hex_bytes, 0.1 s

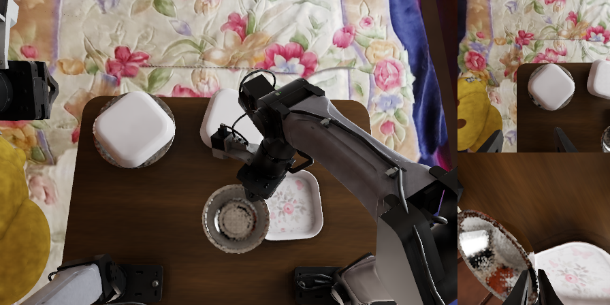R 53 663 105, -24 89 -40, 55 46 69, 12. L -263 430 211, 0 88 47, 100 1 -1, 53. Camera 747, 1 96 27, 100 -1 0

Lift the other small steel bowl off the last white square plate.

8237E28407FC7F27E3FFF800800800800800800688
